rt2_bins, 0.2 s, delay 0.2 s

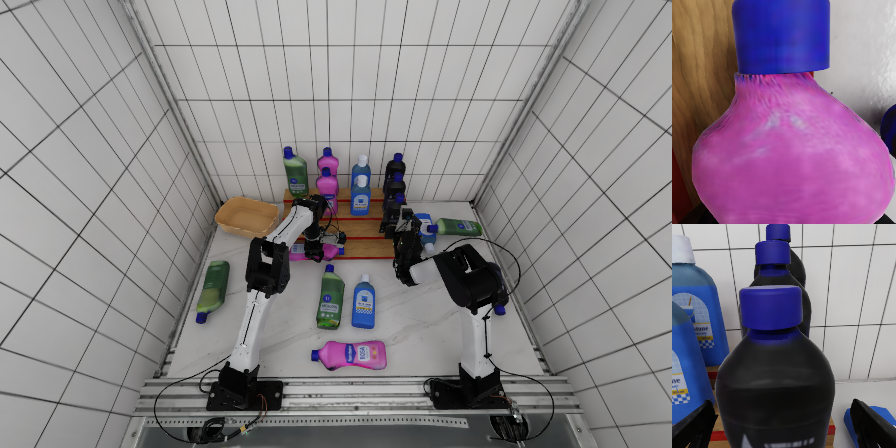R 537 -170 160, 100 -4 6, -4 -100 -3, 92. L 462 124 36, 3 -12 -99, -100 1 -3, 71. Camera -120 54 889, 64 0 -76, 0 -100 -1

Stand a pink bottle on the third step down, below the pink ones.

0 111 131 141 131 122 133 0 126 126 142 122 127 129 111
